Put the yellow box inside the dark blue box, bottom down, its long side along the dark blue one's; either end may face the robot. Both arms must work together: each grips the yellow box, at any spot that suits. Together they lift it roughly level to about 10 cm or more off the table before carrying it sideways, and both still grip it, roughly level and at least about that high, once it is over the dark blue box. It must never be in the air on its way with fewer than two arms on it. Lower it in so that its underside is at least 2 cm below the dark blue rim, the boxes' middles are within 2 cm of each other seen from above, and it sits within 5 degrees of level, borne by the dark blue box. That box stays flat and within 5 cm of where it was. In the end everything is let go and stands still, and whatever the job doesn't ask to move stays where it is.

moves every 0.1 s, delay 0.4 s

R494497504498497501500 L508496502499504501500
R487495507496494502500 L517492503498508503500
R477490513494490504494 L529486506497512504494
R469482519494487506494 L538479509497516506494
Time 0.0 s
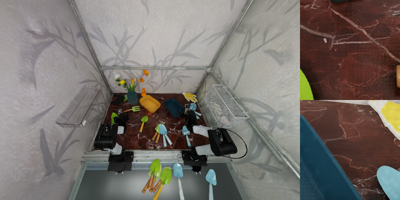C550 R588693387509533594599485495092 L421708376459543580590508542092

R470483518495488506500 L535480510497515505500
R468489516493487506494 L535482509496515506494
R467496515491487506494 L537486507494515507494
R467497515490487506500 L538487507495515507500
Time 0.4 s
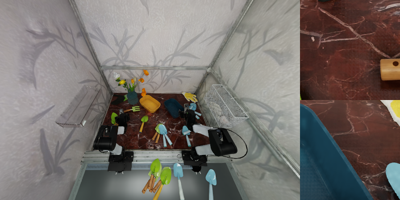C550 R584691390503538592599486502087 L428706377466545583594511533087

R465494517491487506492 L540485508495515506492
R463493517491487506492 L540484508495515506492
R463494517492487506495 L540484508496515506495
R462496516491487506491 L541484508496515506491
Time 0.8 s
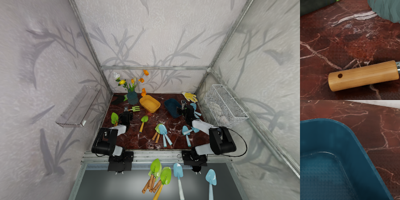C550 R577688394492543590599491513081 L438702379475546585597515520081

R463496516491488506491 L542486507496515507492
R463495516491488507495 L543487507495515507495
R462495516491487507491 L544490508495515507491
R462495516491487507491 L543493507494515507491
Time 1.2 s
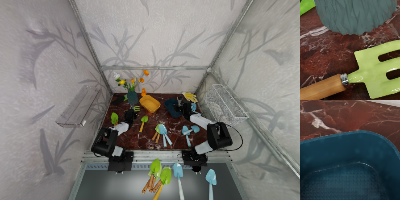C550 R565686401478550584596497528070 L453697383488548587598521502070

R462496516491487506495 L542495506494515507495
R461496515491487506491 L543494506494516507491
R461497514491486506491 L544493507494516507491
R463498513491487506495 L543493507494516507495
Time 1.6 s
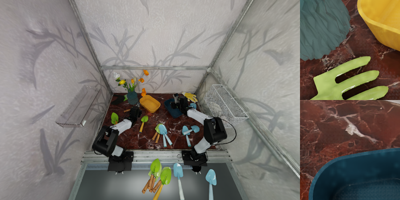C550 R554685407466555576592504539058 L467692386499550586596526486058

R462498513490486507492 L544494506494516508492
R462499513490485506492 L544495505494517508492
R464498511490486506495 L540497504495516507500
R465500509490486506493 L540497504495517507494
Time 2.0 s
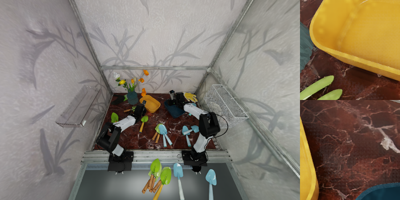C550 R543684413454558567587512549049 L480689390509554583591530471050

R466501506490486505494 L537498503495516507494
R469501505490486505500 L536497503495516507500
R477502501492489504500 L527499500496512506500
R481502498493489503495 L521500499496511505495
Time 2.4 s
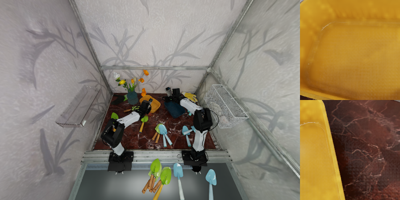C550 R534683418445560558580519556040 L492687393518558580584533457042

R483502498494490503495 L518501499496510505495
R483501501495491503500 L518500501496509504500
R484501500495492502500 L518499500497508504500
R486502498495492502500 L516500499497508503500
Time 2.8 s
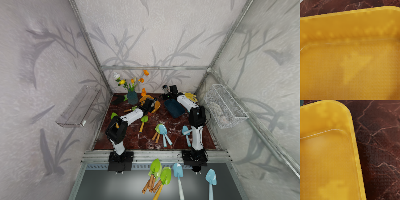C550 R526683422437562547573528562034 L502685395526562574576535445036

R489501496496493502500 L512501498498506502500
R490502496497494502500 L511501499498506502500
R490502497497494502500 L512500500498506502500
R488501500497493502500 L514499501498506502500
